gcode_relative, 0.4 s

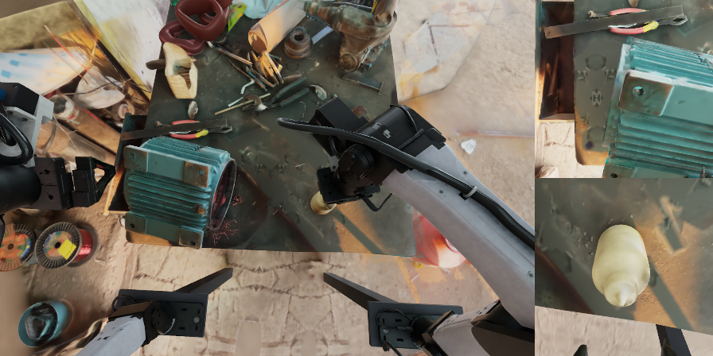R 290 -87 161, -4 -3 -100, 24 -97 2, 39. L 276 351 319, 48 -2 -88, -1 -100 2, 92. Camera 175 47 669, 27 3 -96, 4 -100 -2

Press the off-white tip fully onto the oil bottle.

T1 G91 G1 X-0.1 Y1.2 Z0.1 A0.1 B-0.3 C0.0 S39.9
